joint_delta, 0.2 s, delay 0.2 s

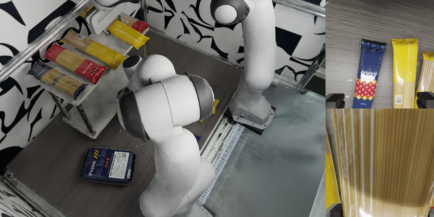R joints 17 19 5 -81 0 87 65, 574 -83 419, -21 -5 -98, 3 -100 5, 66. L joints -19 4 -21 -144 -21 143 8, 329 -4 169, -19 -15 -97, 26 -96 10, 77. Camera -109 516 1177, 32 -43 -84, -82 -57 -2

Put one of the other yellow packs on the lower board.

R493636500718501420468493 L443586492538572559370501
